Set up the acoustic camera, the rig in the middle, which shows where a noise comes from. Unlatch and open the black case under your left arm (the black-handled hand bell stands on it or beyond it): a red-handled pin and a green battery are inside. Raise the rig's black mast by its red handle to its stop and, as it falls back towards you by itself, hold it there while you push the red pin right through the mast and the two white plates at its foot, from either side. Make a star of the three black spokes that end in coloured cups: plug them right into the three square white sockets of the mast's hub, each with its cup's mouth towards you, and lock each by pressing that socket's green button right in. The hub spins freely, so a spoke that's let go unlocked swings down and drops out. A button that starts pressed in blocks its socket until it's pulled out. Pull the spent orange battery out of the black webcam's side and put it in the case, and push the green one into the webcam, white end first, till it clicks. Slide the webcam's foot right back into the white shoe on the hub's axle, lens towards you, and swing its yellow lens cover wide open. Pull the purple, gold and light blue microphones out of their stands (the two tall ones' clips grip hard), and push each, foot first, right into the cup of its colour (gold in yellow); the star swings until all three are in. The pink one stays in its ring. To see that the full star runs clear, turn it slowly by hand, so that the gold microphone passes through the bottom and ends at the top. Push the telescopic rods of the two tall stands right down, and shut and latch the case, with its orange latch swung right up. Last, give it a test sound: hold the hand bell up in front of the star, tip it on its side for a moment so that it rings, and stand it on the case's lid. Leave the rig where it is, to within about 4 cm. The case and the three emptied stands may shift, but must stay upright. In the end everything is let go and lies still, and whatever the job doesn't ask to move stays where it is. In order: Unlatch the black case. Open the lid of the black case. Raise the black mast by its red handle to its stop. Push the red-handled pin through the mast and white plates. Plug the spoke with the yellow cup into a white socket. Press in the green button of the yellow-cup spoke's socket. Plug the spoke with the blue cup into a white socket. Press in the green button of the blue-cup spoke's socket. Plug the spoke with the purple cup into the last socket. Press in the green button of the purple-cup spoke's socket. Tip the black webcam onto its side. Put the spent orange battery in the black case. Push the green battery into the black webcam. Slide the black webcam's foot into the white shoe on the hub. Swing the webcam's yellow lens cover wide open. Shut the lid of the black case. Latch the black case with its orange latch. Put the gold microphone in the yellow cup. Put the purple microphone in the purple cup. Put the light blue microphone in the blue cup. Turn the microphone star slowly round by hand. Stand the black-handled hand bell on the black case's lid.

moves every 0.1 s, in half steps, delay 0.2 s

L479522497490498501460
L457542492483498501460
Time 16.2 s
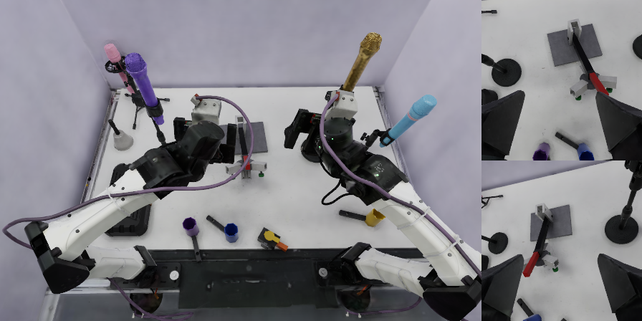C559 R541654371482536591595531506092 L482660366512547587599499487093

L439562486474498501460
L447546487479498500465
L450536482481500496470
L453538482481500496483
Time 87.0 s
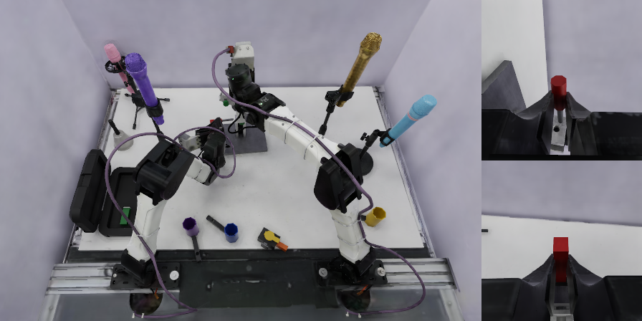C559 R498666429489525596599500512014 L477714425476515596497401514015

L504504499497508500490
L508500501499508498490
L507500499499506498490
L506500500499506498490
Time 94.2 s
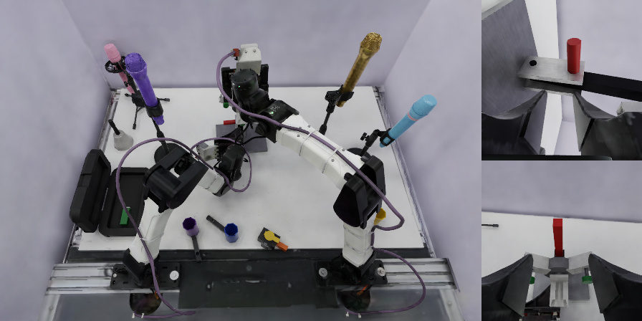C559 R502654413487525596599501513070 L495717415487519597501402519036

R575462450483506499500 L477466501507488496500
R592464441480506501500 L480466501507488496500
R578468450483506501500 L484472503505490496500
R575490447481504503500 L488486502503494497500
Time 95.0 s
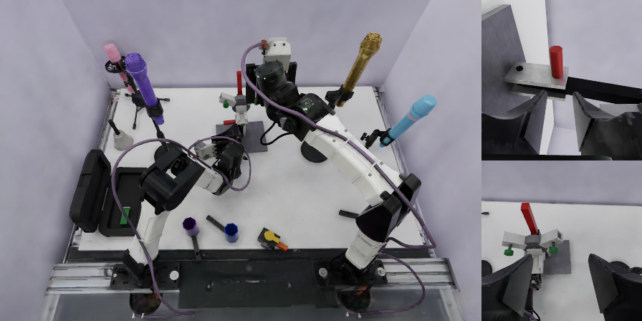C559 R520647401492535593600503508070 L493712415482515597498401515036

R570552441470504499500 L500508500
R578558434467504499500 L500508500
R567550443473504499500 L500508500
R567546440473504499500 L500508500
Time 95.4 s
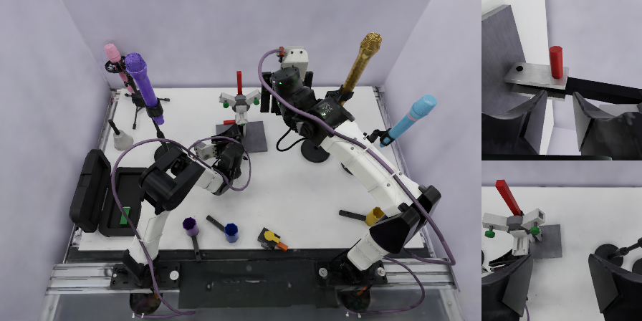C559 R529651394494544590600503505070 L493712415482515597498401515036

R566550439472504500500 L500508500
R575558434467504499500 L500508500
R566552442470504499500 L500506500
R565550437470502499500 L501506502
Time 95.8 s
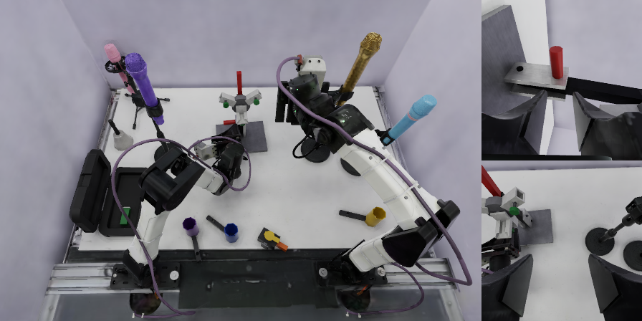C559 R539654387496551586600505502070 L493712414482515597498401515035

R564552436470502499500 L500506500
R574560430466504500500 L503506500
R562552437470504499500 L503506500
R561552436470502499500 L503506500
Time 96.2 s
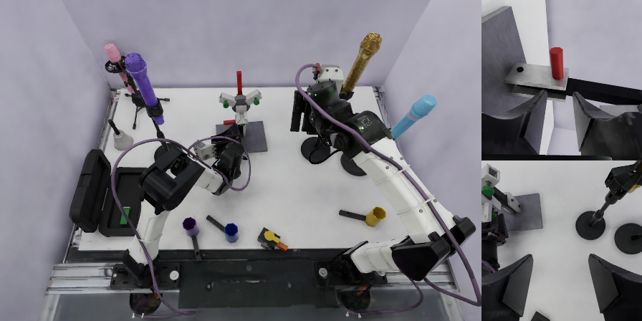C559 R549658380497558581600506499070 L492712415481515597498401515035

R561554433467500499500 L503506500
R571562427465502498500 L502506499
R561552436469500497500 L500506500
R557552431469498497500 L502504499
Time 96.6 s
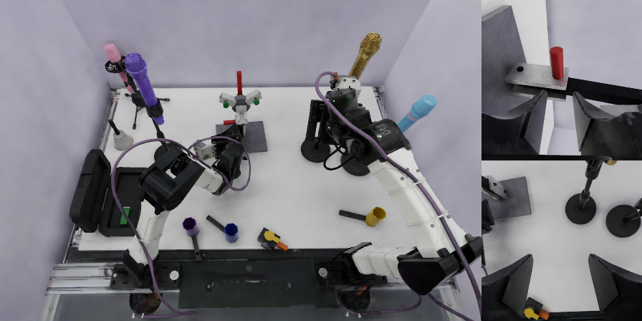C559 R559661374499565576600507495070 L493712415482515597498401515035

R558554430467498499500 L500504500
R569560424465498498500 L500504500
R555554432467498499500
R550556432466496500500 L500504500
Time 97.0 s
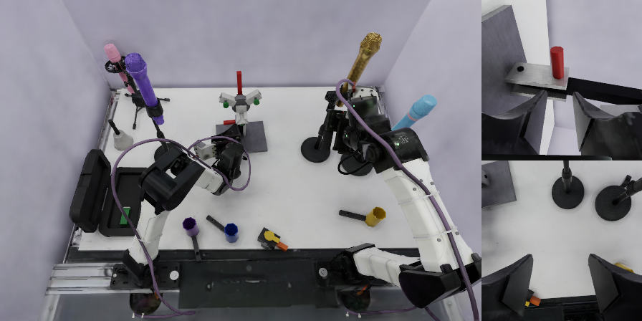C559 R569666367502571570599507490070 L493712415482516597498401515035

R548562433463494500500
R560572428459496501500
R548564436464496501500
R538568439466494503500
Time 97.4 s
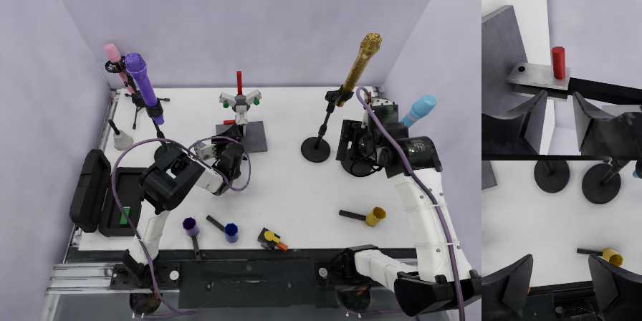C559 R578671360504578562599506486070 L493713415482516597498401516035

R533576443464494504500
R540588442461496507500
R534576450465498506500
R530576451465496506500
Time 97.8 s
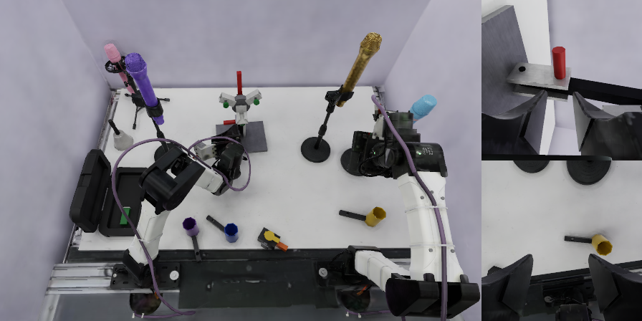C559 R587679355506585553598504483070 L493713415482516597498401516035

R527580454464494507500
R535592452461498509500
R530578459465498508500
R529574463468498509500
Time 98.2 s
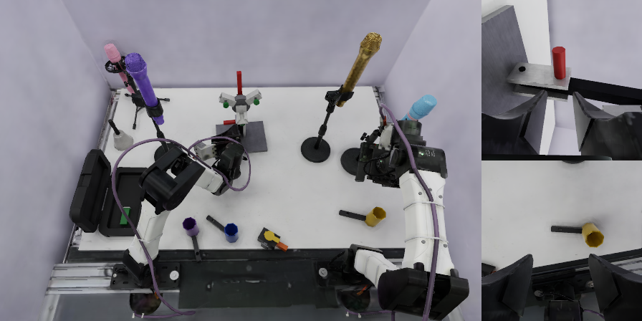C559 R593689350506591541598502480070 L493713415482516597498401516035

R528574466471496509500
R534582463468500509500
R528574466471500509500
R524564469475498508500
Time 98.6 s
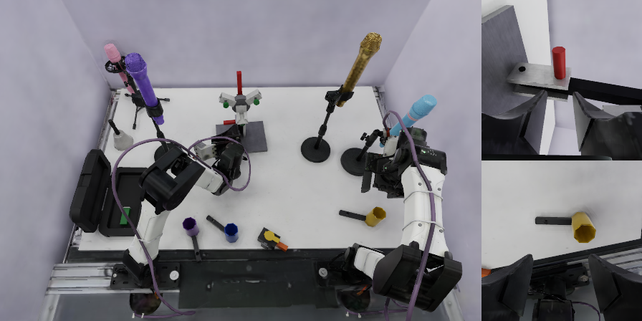C559 R600700346506596529597501477070 L493713415482516597498401516035

R521554472480498507500
R520550470480498507500
R514546470480500507500
R510540471481498508500
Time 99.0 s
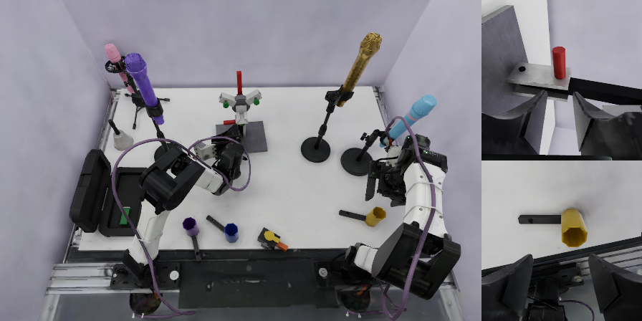C559 R604707344505598521597500476070 L493713415482516597498401516035

R507534471482500507500
R505532472482500507500
R502530472482500507500
R501530470482500507500
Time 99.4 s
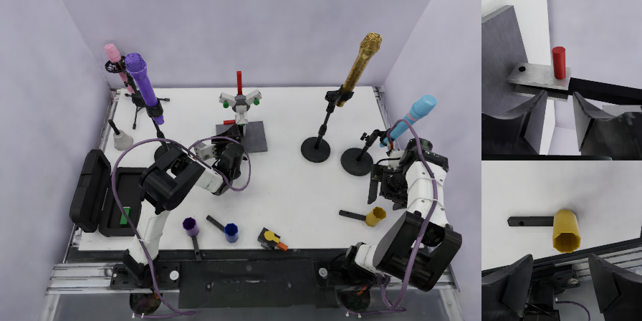C559 R607711344505598518597500476070 L493713415482516597498401516035

R500530469482500507500
R497526469484500509500
R494522471485500507500
R492518472486500509500
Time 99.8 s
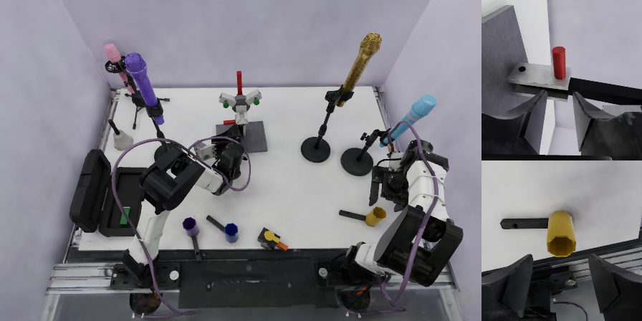C559 R609713343505599515597499475070 L493713415482516597498401516035

R490516472486500509500
R490514472486500509500
R487514472486500509500
R488512473488498508500
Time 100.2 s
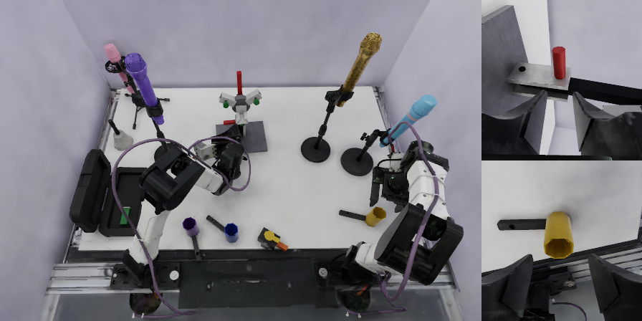C559 R609714343505599515597499475070 L493713415482516597498401516035

R486508478490498506500
R491502484494500505500
R494500490
R495500494
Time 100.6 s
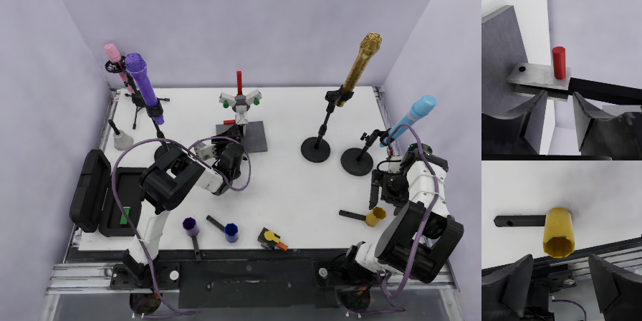C559 R609715340503599511597500476070 L493713415482516597498401516035

hold
hold
hold
hold
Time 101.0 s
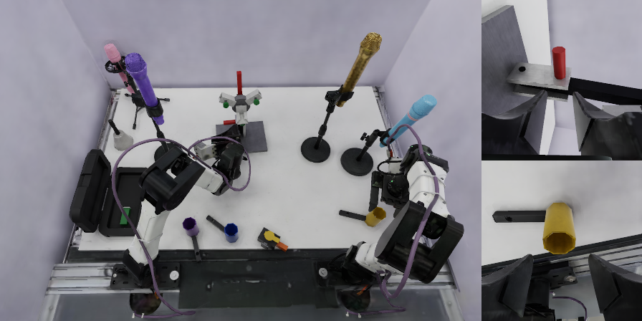C559 R608715339502600509597500475070 L493713415482516597498401516035

hold
R501518504
R500532506
R501540507
R506536516
R511528522507502496500
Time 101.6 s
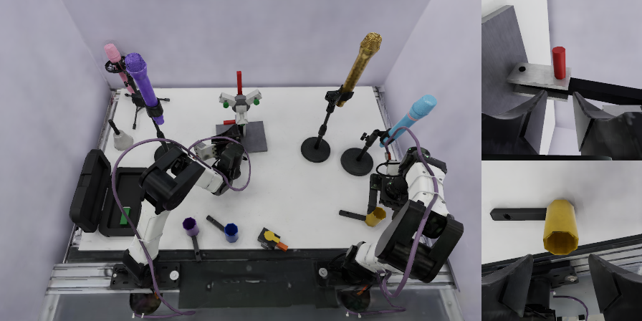C559 R607719337500600506597501475070 L493713415482516597498401516035

R512524524509502495500
R510522521507502496500
R508520519507500496500
R508520519507500496500
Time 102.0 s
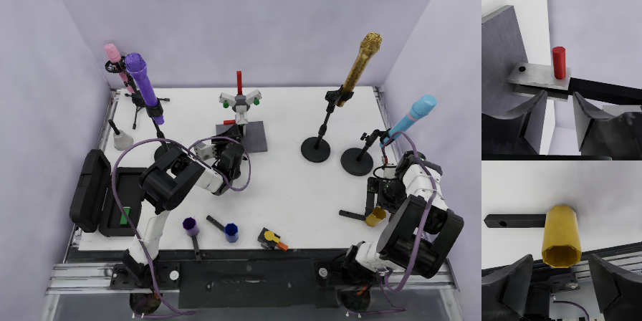C559 R607723338500600506597501475070 L493713415482516597498401516035

R508520519507502496500
R508514519507502496500
R510508518507502496500
R509502516507502496500
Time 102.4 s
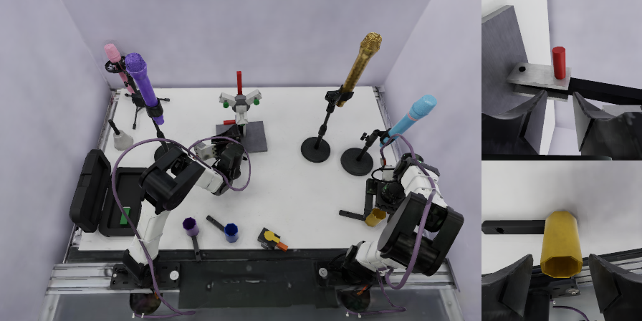C559 R607726338501600506597501475070 L493713415482516597498401516035

R507502515506502498500
R504502515
R506502513
R505500512
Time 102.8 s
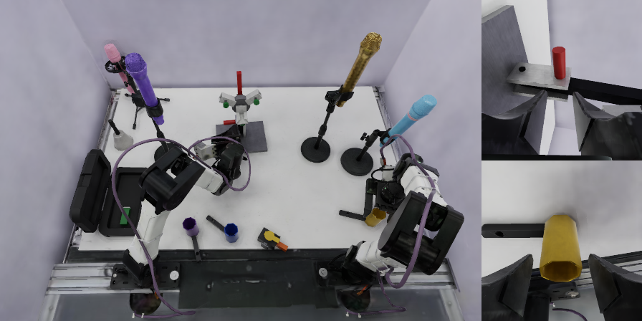C559 R608726339501600507597501475070 L493713415482516597498401516035

R504500507
R501500507
R501500504
R498500501
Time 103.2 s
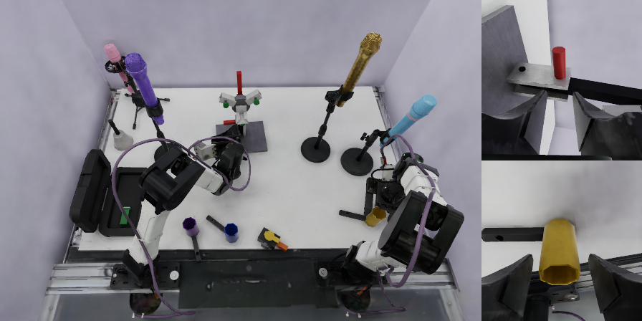C559 R608727340502600509597500475070 L493713415482516597498401516035

hold
hold
R500498500500500500460 L500500500500500500464
R500498500500500500460 L500500500500500500464
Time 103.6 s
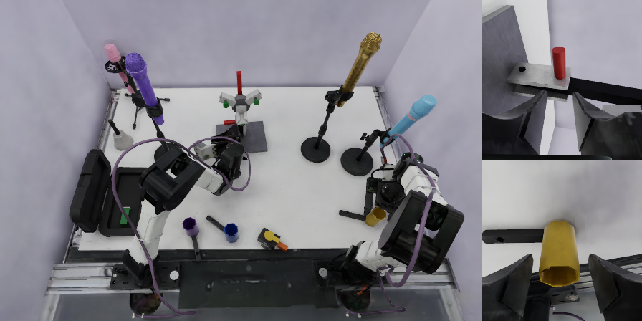C559 R608727340502600509597500475070 L493713415482516597498401516035

R500498500500500500460 L500500500500498500477
R500498500500498500461
R500498500500500500460
R500498500500500500460
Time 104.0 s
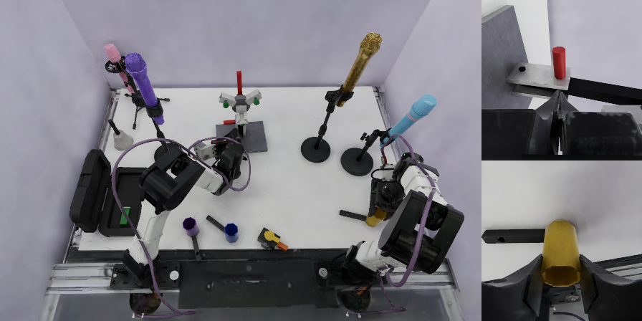C559 R608727340502600509597500475041 L493713415482516597498401516000

R500478500 L505508472500500500500
R500460500 L510516444
R500442500 L511524420502502499500
R482432500508494494490 L525510406505504496500
R461430497514488488490 L533484409509504492500
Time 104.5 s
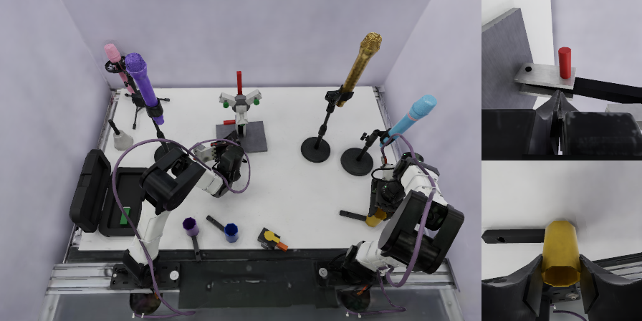C559 R608724340502600508597501475041 L493718409482518597502402519000

R446438488515484487490 L534464419514500488500
R436448486516482484490 L539432441514500486500
R434464480513484484490 L546404458516498484500
R434478477511486485490 L549388472514498483500
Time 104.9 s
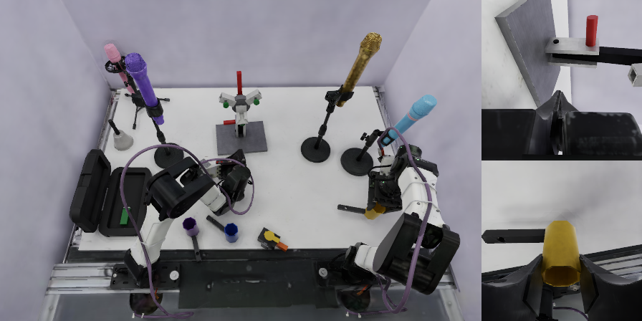C559 R602714342506598521599497483041 L499722396486518597506402519000

R440474491516488484490 L554386478512500487500
R449468504518492485490 L560392481509500489500
R455464515520492483490 L558400482508502494500
R452452536527492482490 L568392479506502495500
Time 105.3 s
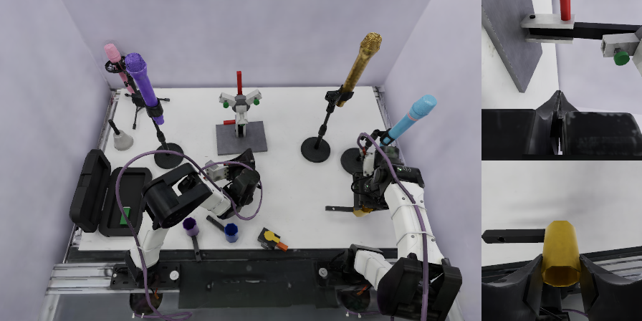C559 R590709341508595531600493495041 L508709392489513598501401514000

R450436555536490480490 L576382475506504495500
R445418575547488481490 L575364481506504495500
R443404590555488482490 L568354484506506495500
R444400597560490484490 L511364517506504498500
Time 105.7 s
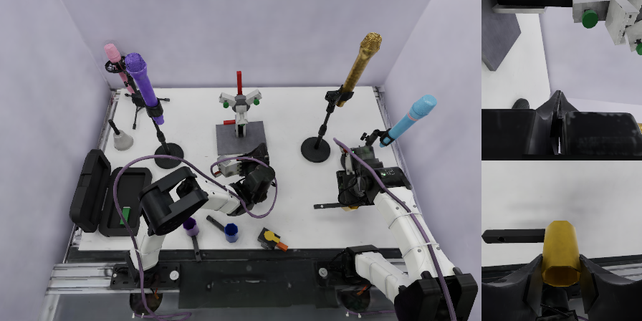C559 R579704345510591541599486507041 L521696390493511599500401511000

R442398604561488482490 L464380544506504500500
R448404599558492485490 L434404555
R454408594555492488490 L426418565503506503500
R459412587552494490490 L436428557501508502500
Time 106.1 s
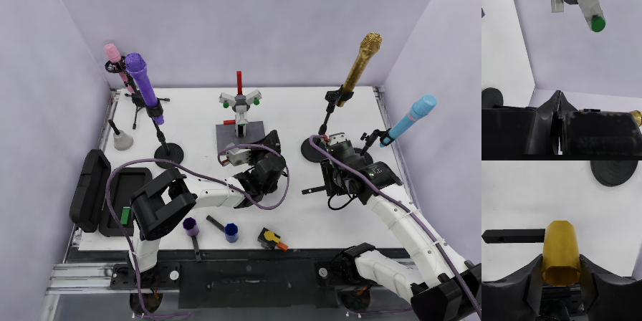C559 R569694355509580560596477516041 L521680394493508599498400508000

R456408587552492490490 L469446529501512502500
R451402588553488489490 L492460506500512500500
R453406581549488490490 L508466491502512499500
R452400583552488490490 L508466491503510497500
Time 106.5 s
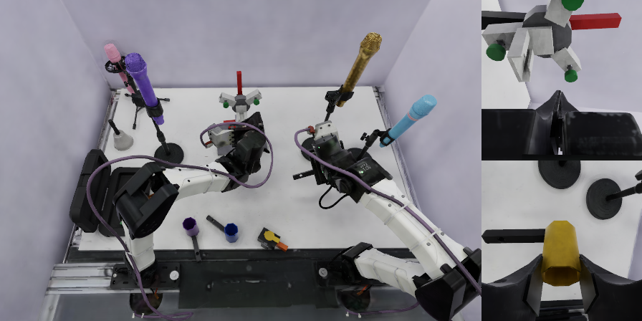C559 R562688363508569572594470518041 L511676403491509599500400509000

R449398582553488492490 L507462489505508496500
R451400578550488491490 L505460490505506496500
R449396579552488493490 L502462490505506496500
R449390582555488493490 L500472494
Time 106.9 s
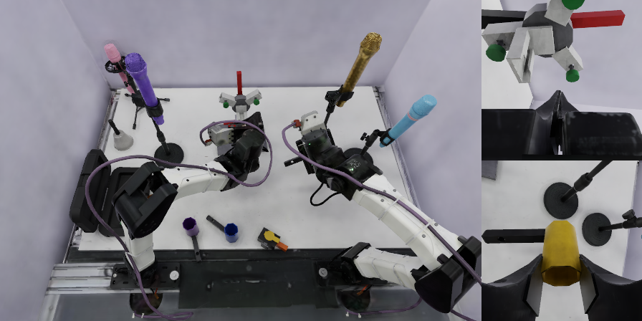C559 R554681372503557582590462522041 L512675403494509599501400509000

R451390578553488495490 L502486496
R457388586553488497490
R465386592552488500490 L503508500
R472382600552488503490 L501508502
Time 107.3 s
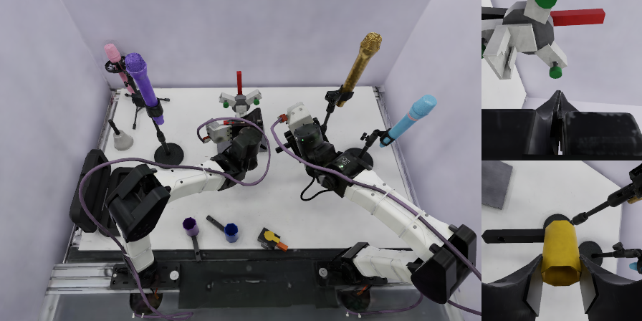C559 R547675380498544590586454524041 L511670402496507600499400507000

R480384606549488506490 L501508502
R489384608547488510490 L501508502
R492386609546486511490 L501508502
R492398580540488510490 L501508502
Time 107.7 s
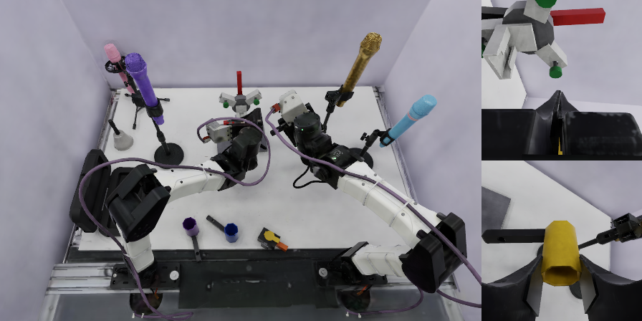C559 R545668393493532595583450523041 L511670402496507600499400507000

R488404576539488509490 L501508502
R486410567536490509490 L501508502
R488412570535492510490 L501506502
R495416565533494508490 L501506502
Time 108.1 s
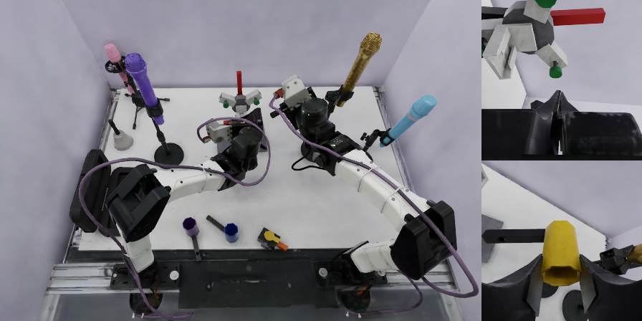C559 R544664404487524596583450523041 L511670402496507600499400507000

R495418554532494510490 L501506502
R490424540531496508490 L501506502
R485428531528498508490 L501506502
R482436525525500508490 L501506502
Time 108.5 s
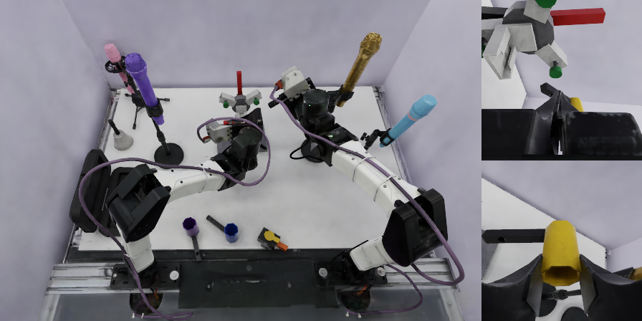C559 R544662411485519597583450523041 L511670402496507600499400507000

R482438523524500506490 L501506502
R484440521524502506490
R482440523522502508490
R483438520522500508490
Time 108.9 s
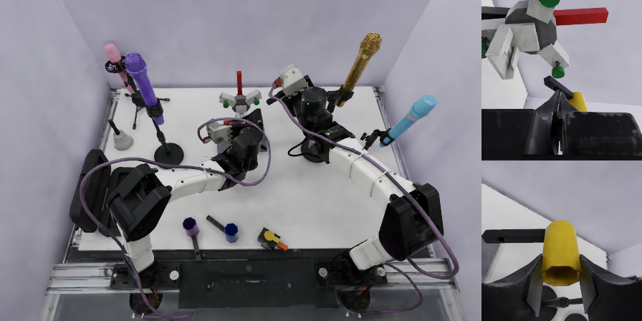C559 R542663413485518597583449523041 L512672402496508600500400508000

R487436516522502508490
R492434512522502508490
R492432509522502508490
R493434511522502508490
